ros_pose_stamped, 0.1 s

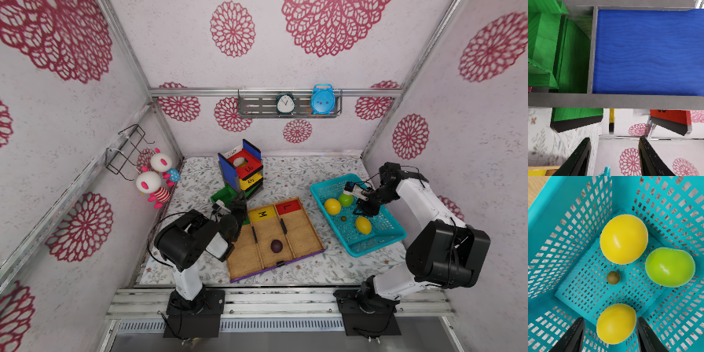R 312 -336 135, 16 25 -96, 84 -54 0, 50. L 375 151 132, 98 -19 -1, 1 0 100, 48. Camera -61 61 800, 64 0 -77, -1 -100 0
right_pose: {position: {x: 0.3120, y: -0.3356, z: 0.1346}, orientation: {x: -0.867, y: -0.476, z: -0.131, w: 0.073}}
right_gripper: {position: 0.0499}
left_pose: {position: {x: 0.3746, y: 0.1510, z: 0.1316}, orientation: {x: 0.547, y: 0.454, z: 0.445, w: 0.544}}
left_gripper: {position: 0.0483}

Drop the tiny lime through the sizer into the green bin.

right_pose: {position: {x: 0.3135, y: -0.3340, z: 0.1248}, orientation: {x: -0.852, y: -0.495, z: -0.149, w: 0.084}}
right_gripper: {position: 0.0488}
left_pose: {position: {x: 0.3746, y: 0.1510, z: 0.1316}, orientation: {x: 0.548, y: 0.454, z: 0.446, w: 0.543}}
left_gripper: {position: 0.0496}
